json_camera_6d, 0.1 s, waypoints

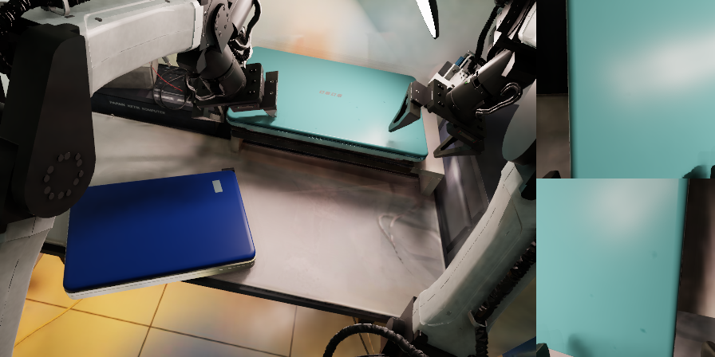R 252 -68 636, -42 44 80, 88 43 22, 93. L -37 -113 650, 27 34 90, 96 -5 -27, 93. Camera 538, 11 -65 -75
{"right": {"position": [0.252, -0.068, 0.636], "rotation": [0.244, -0.790, 0.563, 0.876, 0.428, 0.221], "gripper": 0.093}, "left": {"position": [-0.037, -0.113, 0.650], "rotation": [0.049, -0.940, 0.339, 0.962, -0.047, -0.268], "gripper": 0.093}}

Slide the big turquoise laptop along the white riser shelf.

{"right": {"position": [0.237, -0.074, 0.638], "rotation": [0.237, -0.798, 0.554, 0.880, 0.418, 0.225], "gripper": 0.094}, "left": {"position": [-0.021, -0.123, 0.641], "rotation": [0.054, -0.955, 0.292, 0.958, -0.033, -0.284], "gripper": 0.094}}
